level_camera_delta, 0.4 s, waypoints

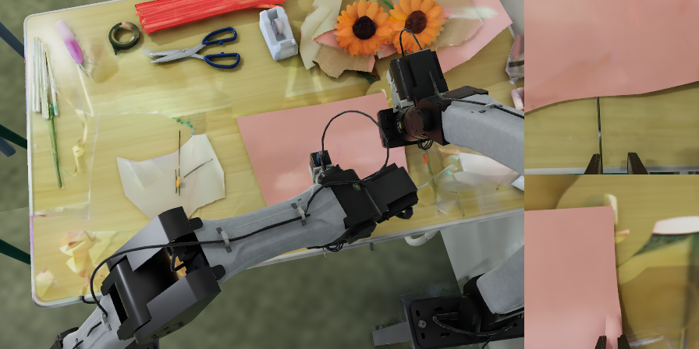R 234 829 405, -1 93 37, 99 -5 15, 8. L 93 815 216, -2 98 20, 98 -2 19, 19. Camera 852, -2 93 36, 100 2 0

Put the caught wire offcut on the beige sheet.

R500500500500500500494 L489529504498501504501
